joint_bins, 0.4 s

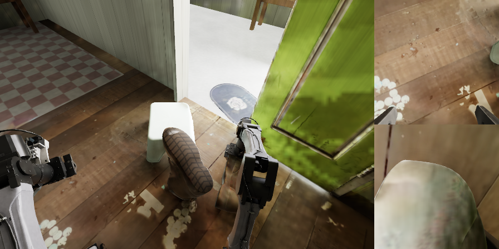R joints -12 124 103 -67 1 8, 414 -319 72, 3 -1 -100, -36 -93 0, 81. L joints 34 69 90 -80 9 5, 227 355 310, 50 16 -85, 43 -90 8, 92. Camera -47 -63 859, 67 -1 -75, 0 -100 1

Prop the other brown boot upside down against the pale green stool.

128 128 128 128 128 128 111 130 129 128 127 129 129 255
